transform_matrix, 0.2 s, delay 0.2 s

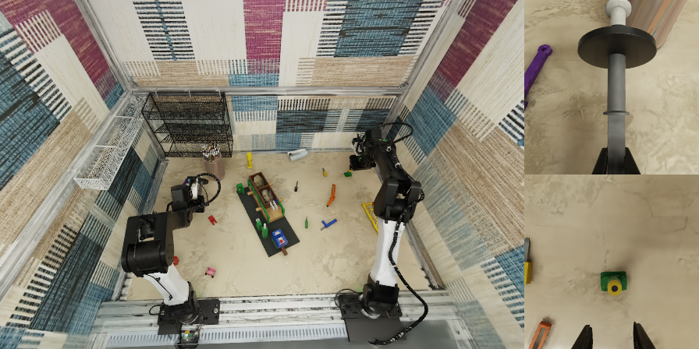R 556 -395 92, 39 1 -92, 8 -100 2, 32. L 429 331 55, 76 -7 -65, -8 -100 1, 12. Camera -111 61 889, 62 -2 -78, -3 -100 0
right matrix: 0.918 0.081 0.387 0.556 0.083 -0.996 0.011 -0.395 0.387 0.022 -0.922 0.092; gripper: 0.032
left matrix: 0.650 -0.079 0.756 0.429 -0.042 -0.997 -0.069 0.331 0.759 0.013 -0.651 0.055; gripper: 0.012

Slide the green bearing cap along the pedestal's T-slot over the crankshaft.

right matrix: 0.917 0.120 0.381 0.562 0.112 -0.993 0.043 -0.395 0.384 0.003 -0.923 0.079; gripper: 0.034
left matrix: 0.650 -0.080 0.756 0.429 -0.042 -0.997 -0.070 0.331 0.759 0.014 -0.651 0.055; gripper: 0.000
